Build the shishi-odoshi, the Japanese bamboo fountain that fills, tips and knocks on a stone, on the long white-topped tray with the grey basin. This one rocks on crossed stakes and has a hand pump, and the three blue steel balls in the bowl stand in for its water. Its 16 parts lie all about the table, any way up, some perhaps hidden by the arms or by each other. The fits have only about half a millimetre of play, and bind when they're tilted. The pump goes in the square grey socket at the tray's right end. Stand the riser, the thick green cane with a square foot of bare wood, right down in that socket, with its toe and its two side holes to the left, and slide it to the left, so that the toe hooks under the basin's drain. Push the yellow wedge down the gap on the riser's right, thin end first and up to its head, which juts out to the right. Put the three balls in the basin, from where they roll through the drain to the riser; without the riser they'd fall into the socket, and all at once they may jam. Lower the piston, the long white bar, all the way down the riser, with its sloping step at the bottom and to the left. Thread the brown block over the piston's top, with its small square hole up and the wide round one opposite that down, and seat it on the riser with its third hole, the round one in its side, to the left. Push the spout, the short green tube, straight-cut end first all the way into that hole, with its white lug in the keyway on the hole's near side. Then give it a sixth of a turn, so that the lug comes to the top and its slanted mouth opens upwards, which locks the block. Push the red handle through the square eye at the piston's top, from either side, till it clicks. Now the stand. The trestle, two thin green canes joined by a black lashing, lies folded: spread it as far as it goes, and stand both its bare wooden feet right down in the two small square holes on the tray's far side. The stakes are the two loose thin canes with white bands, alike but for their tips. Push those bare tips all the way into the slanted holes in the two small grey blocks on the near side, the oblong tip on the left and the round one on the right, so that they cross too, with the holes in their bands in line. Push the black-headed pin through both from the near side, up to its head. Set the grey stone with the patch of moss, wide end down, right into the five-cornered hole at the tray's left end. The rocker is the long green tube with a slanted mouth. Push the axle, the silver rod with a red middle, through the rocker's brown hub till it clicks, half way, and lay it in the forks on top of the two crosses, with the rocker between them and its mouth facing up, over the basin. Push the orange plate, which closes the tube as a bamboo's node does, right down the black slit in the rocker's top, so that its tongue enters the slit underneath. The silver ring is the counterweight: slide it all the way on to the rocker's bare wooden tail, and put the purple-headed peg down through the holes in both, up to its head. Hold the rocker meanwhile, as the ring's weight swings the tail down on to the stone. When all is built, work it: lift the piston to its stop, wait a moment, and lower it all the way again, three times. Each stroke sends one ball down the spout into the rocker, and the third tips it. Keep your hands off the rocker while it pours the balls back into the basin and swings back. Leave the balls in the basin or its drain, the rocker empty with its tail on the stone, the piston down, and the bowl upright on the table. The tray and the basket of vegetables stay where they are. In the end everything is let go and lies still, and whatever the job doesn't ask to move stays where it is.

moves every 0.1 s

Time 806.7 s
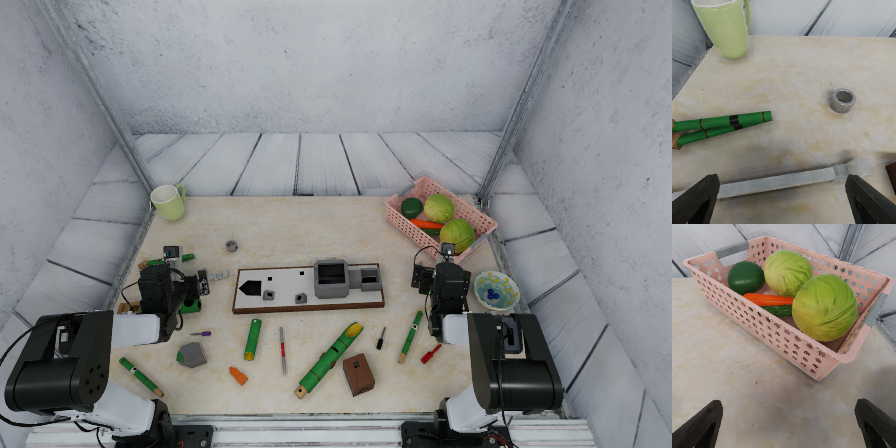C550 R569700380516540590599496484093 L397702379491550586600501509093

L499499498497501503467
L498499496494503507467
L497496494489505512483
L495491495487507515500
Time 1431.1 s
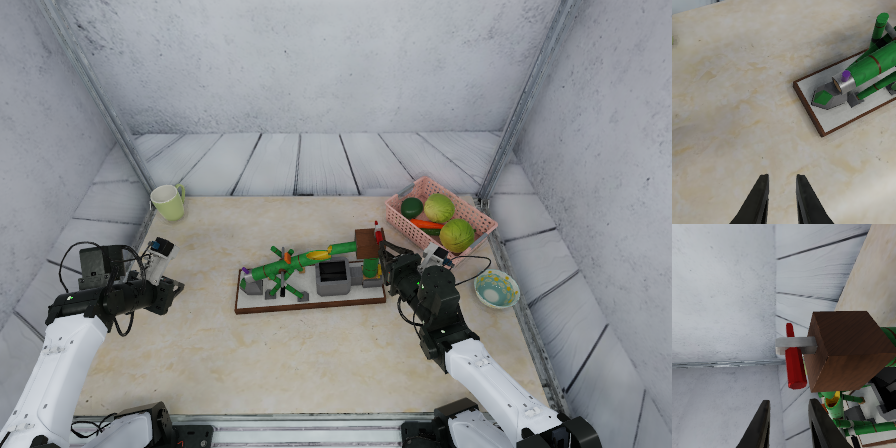C550 R524658365457504590504600497027 L409675353524576560593499464021

R511508478499499485500
R514513484499500479500
R517517489498500474500
R518516492498499472500
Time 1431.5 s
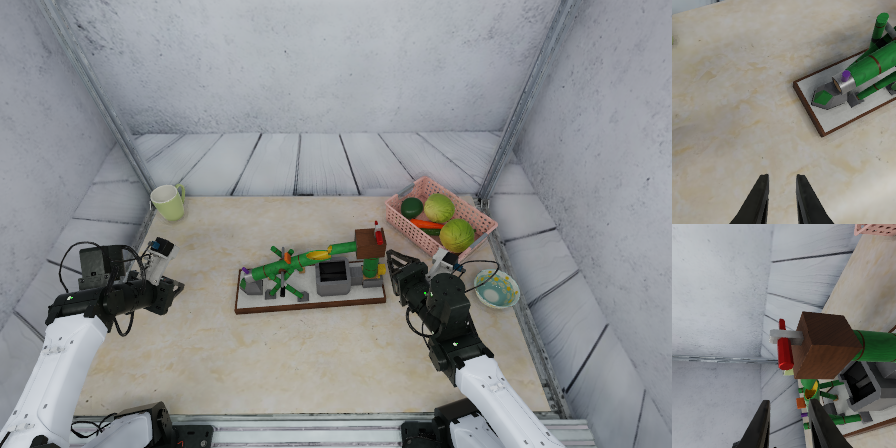C550 R529661360460512591521598496027 L409675353524576560593499464021

R519512492498498470500
R518504492500497470500
R518500491501495470500
R518500491501495471500
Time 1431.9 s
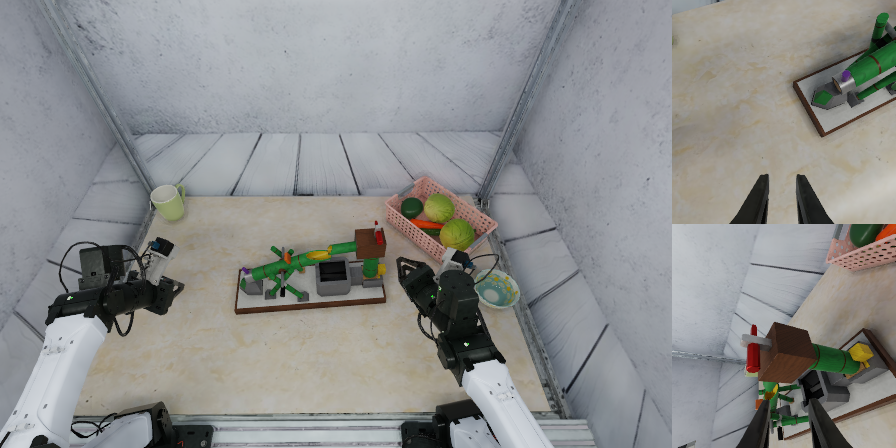C550 R536664358465525590547588494027 L409675353524576560593499464021

R519502491499494471500
R518502490499493471500
R519501490498492471500
R519501489498491471500
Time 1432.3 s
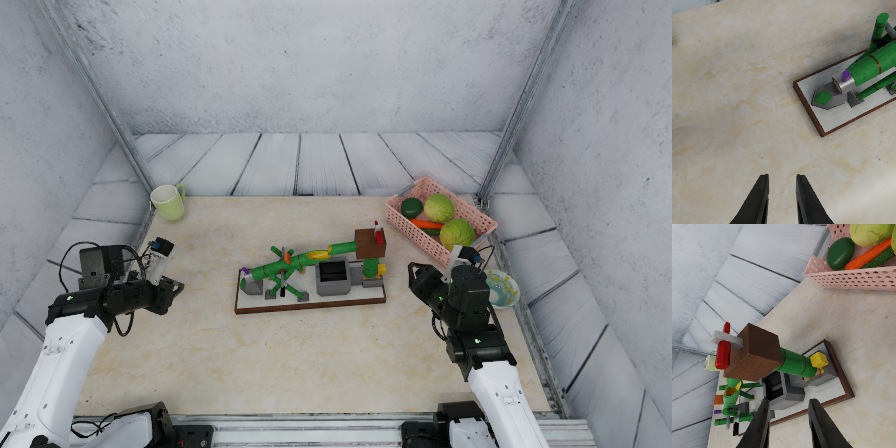C550 R543667356470537588569572493027 L409675353524576560593499464021

R519501489497490471500
R519503489497489472500
R520504489496488472500
R520504489495488473500
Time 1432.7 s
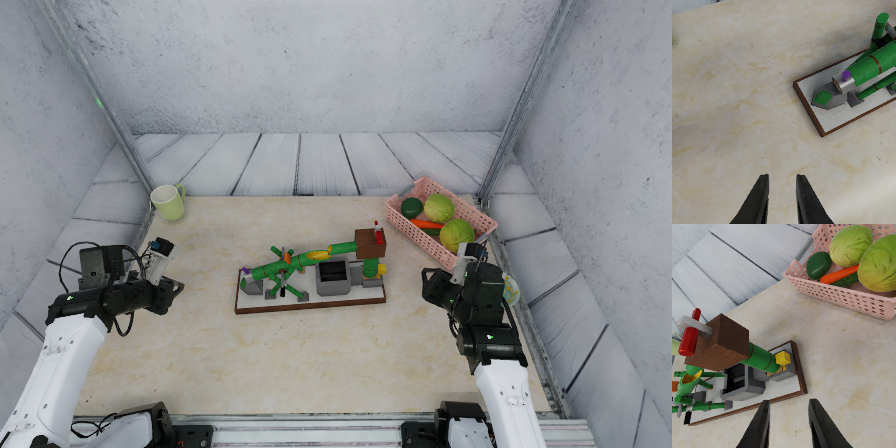C550 R552668353477548585586551495027 L409675353524576560593499464021

R520504489494486473500
R520503488494485474500
R522503488493484475500
R521503488493483476500
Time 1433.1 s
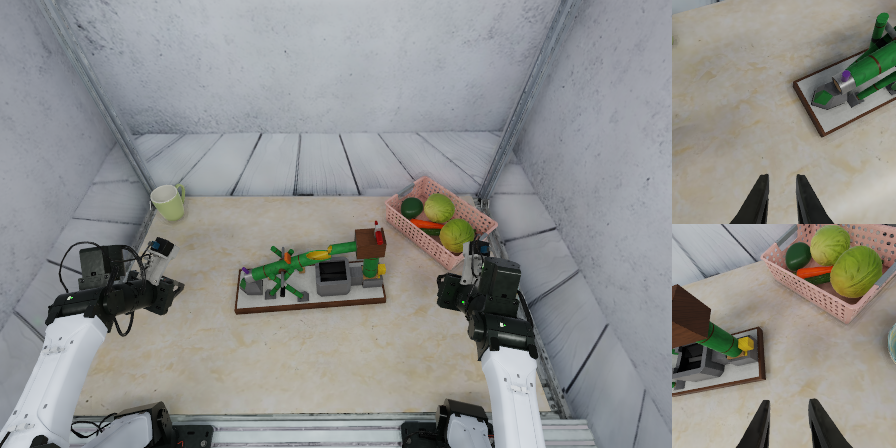C550 R560671351482559579595531499027 L409675353524576560593499464021

R512501490495486483500
R509500491496486485500
R507499491497487488500
R510497494497488489500
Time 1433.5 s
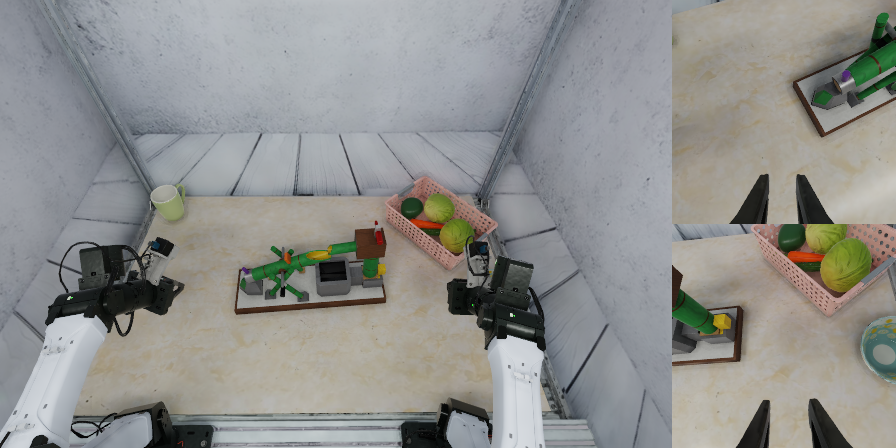C550 R566674348485567572599515507027 L409675353524576560593499464021

R508496495498489491500
R502495496499491494500
R501494497500492495500
R501494497500492496500
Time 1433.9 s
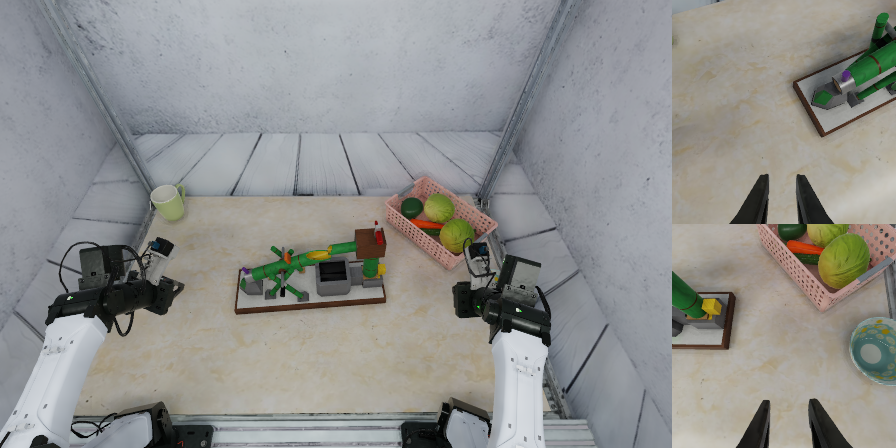C550 R569675347486571569599507513027 L409675353524576560593499464021

R504494498500493496500
R505494498499493496500
R502494498500493496500
R500493499500494498500
